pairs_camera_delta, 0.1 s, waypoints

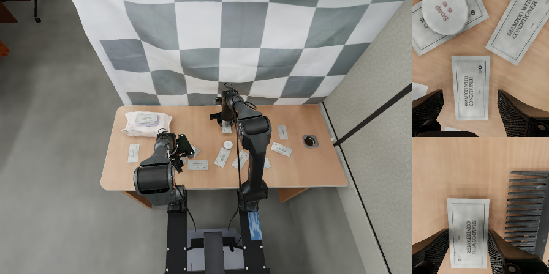R 102 -66 1060, 1 47 88, 100 -5 2, 46. L -145 113 971, 0 46 89, 47 78 -41, 67. Camera 940, 0 -46 -89

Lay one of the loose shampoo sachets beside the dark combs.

R: position x=+3 y=+4 z=+17 rotation rx=-0.3 ry=-0.8 rz=-0.3 grip=-11 | L: position x=+1 y=+8 z=+14 rotation rx=+0.4 ry=-0.2 rz=+0.0 grip=-1
